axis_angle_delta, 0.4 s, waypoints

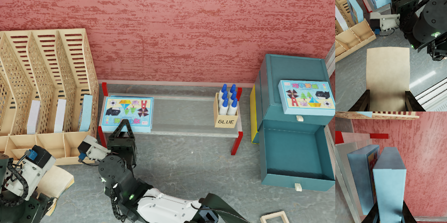R 448 92 184, 100 -3 -1, 1 3 100, 26. L 210 232 284, 50 -26 -83, -46 -89 -1, 47. Camera -22 -14 925, 58 -1 -82, 2 -100 2

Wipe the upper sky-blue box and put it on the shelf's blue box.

right position: 1.5 0.4 -1.2; rotation: 0.70 -0.71 -0.05 1.4; gripper: 0.0
left position: -0.1 0.0 -0.1; rotation: -0.73 0.37 -0.57 0.2; gripper: 0.6
